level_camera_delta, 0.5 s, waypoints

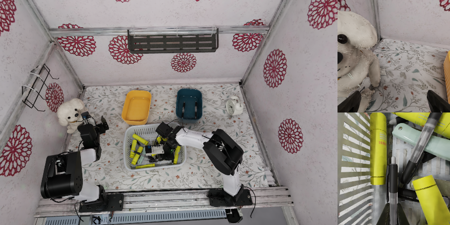R -39 918 313, -42 87 -24, -16 19 97, 10. L -402 821 493, -31 30 90, 94 -1 33, 92. Camera 951, 1 83 55, 100 -1 0

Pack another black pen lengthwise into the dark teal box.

R514395548503549501490 L500500500
